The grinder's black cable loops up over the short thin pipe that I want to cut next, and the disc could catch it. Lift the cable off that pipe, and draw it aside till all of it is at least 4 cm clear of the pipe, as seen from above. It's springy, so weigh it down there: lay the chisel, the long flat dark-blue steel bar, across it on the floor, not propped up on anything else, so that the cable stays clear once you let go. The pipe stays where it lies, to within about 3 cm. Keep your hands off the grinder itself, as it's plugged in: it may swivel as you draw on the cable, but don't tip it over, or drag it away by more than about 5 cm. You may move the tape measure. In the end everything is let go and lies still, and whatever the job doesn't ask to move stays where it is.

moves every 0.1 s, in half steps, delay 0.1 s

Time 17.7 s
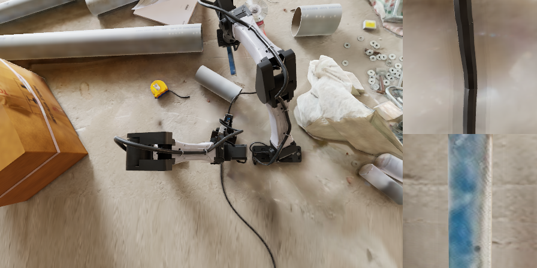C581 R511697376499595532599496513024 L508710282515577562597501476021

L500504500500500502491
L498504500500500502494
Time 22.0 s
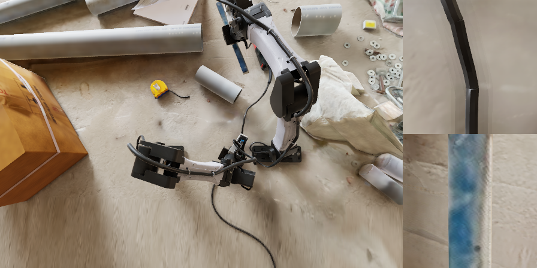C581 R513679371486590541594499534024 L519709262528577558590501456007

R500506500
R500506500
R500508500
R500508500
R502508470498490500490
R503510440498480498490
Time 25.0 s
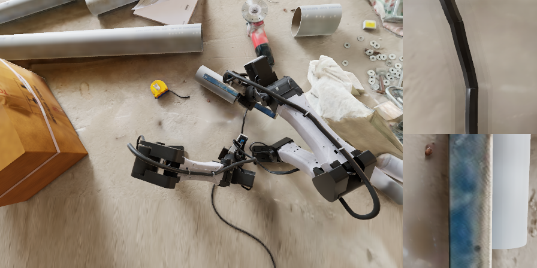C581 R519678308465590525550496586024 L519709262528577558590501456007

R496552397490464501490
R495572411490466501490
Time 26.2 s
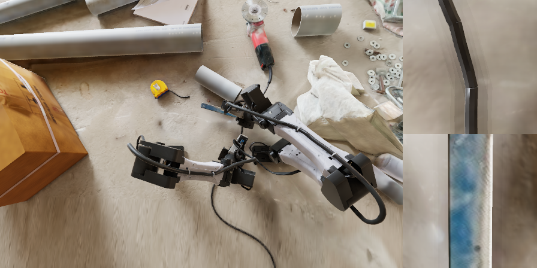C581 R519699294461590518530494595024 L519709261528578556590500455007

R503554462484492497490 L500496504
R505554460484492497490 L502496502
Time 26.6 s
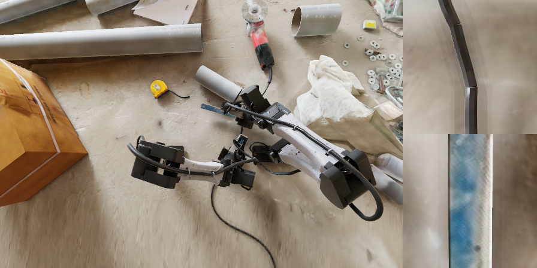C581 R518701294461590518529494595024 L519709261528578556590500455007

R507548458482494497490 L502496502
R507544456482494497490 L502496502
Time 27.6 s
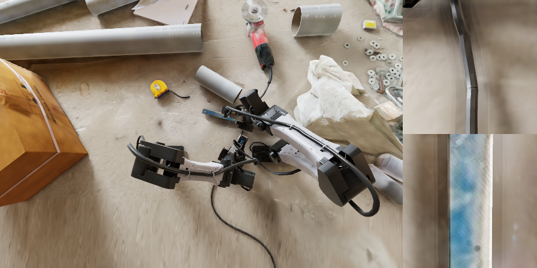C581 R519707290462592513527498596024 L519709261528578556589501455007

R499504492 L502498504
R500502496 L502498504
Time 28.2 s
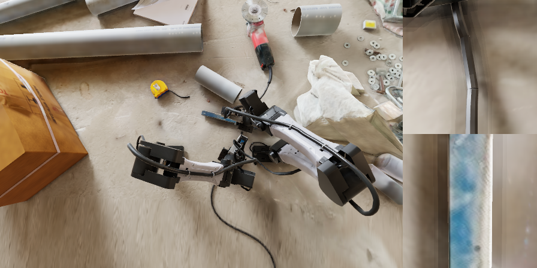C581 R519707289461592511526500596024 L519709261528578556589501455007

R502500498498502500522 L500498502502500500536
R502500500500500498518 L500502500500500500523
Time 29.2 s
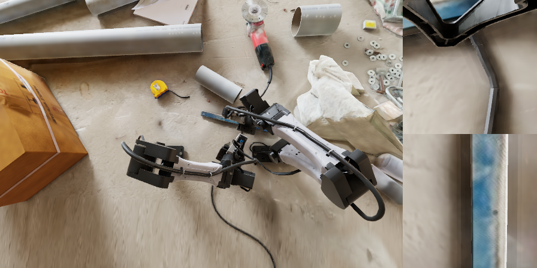C581 R521701286465594504527506596045 L516703262525577559589506455042

R533380561515520507500 L491402491493500489500
R547388562513524507500 L480408498495500492500
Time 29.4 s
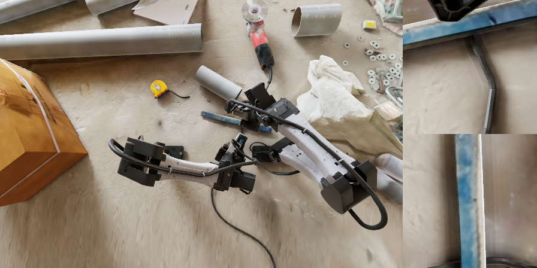C581 R524692289465593508533505594045 L515694262526577559589505455042

R551390562513524507500 L476410502494500494500
R553392562513522507500 L474414504494500494500
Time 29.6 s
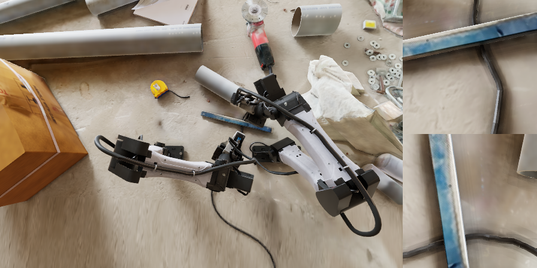C581 R529684293466594511541504591045 L512686262526577559589504455042

R553394560513520507500 L476418504494500494500
R544414552510514505500 L482434503494500494500
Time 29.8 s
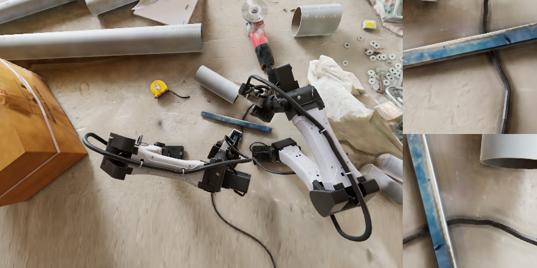C581 R534676297467593515549503587045 L509679263526577559589504455042

R535430543510510505500 L488450501494502494500
R518456527510502505500 L496474498
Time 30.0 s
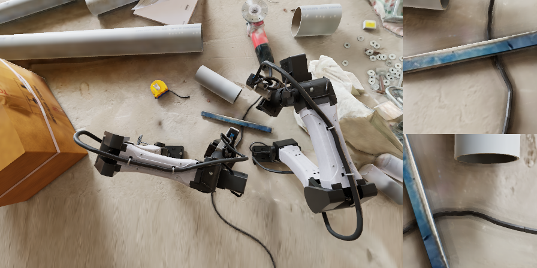C581 R538670300468593518555503584045 L507674264527576558589502455042

R507472519510500505500 L500488496
R499480512506496504500 L502496496
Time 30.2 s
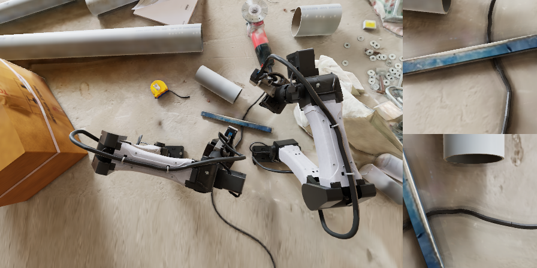C581 R540667302468593519556502583045 L507672264529576558589500455042

R499482510506498504500 L502498496
R499482512506498502500 L502498496
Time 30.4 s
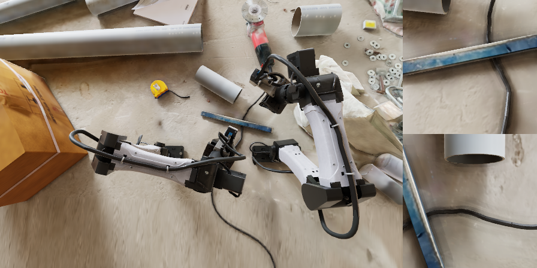C581 R540667302467593519555502583045 L507672264529576558589500455042

R499482512508498503500 L502498496
R499486510506500502500 L502496496
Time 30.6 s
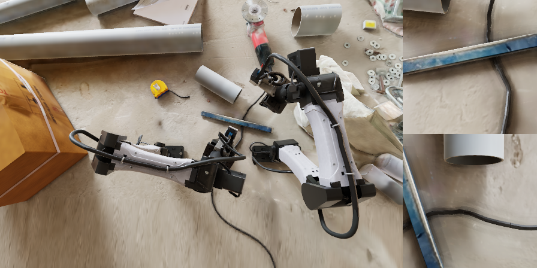C581 R540666302467592520555502583045 L507672263529577557589500455042

R500492504 L502496498
R500494504
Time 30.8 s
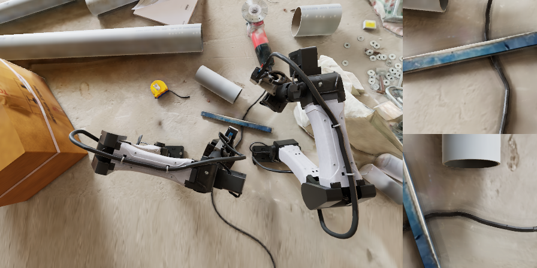C581 R540666303466592521555501584045 L507671263529577557589500454042

R500496502
hold
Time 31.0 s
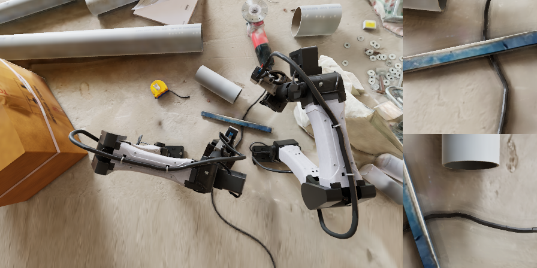C581 R540665303466592521555501584045 L507671263529577556589500454042

hold
hold
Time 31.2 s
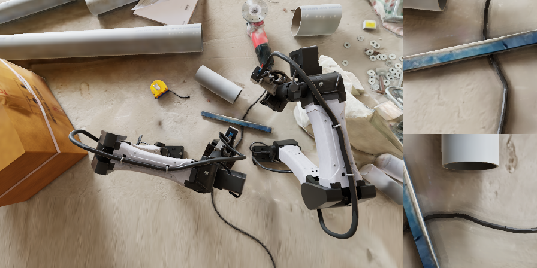C581 R540665303466592521555501584045 L507671263529577556589500454042

hold
hold
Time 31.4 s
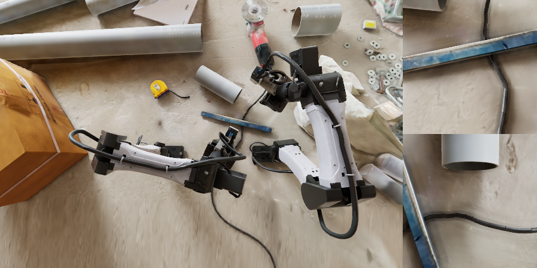C581 R540665303466592521555501584045 L507671263529577556589500454042

hold
hold
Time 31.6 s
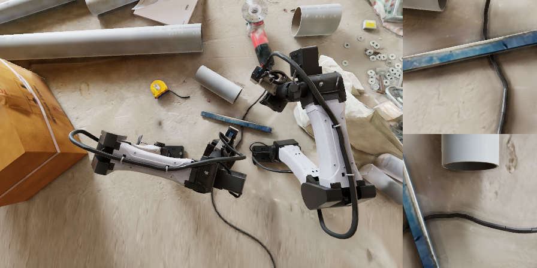C581 R540665303466592521555501584045 L507671263529577556589500454042

hold
hold
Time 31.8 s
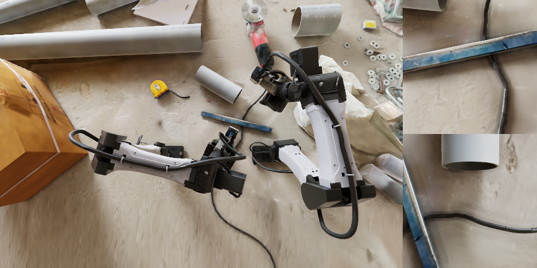C581 R540665303466592521555501584045 L507671263529577556589500454042

hold
hold
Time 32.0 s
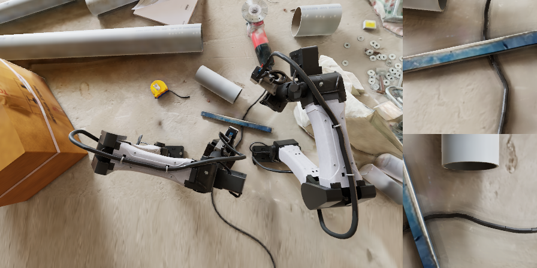C581 R540665303466592521555501584045 L507671263529577556589500454042

hold
hold
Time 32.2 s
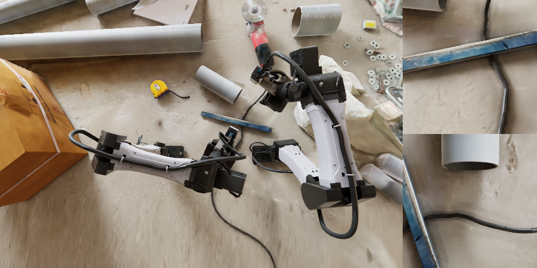C581 R540665303466592521555501584045 L507671263529577556589500454042

done
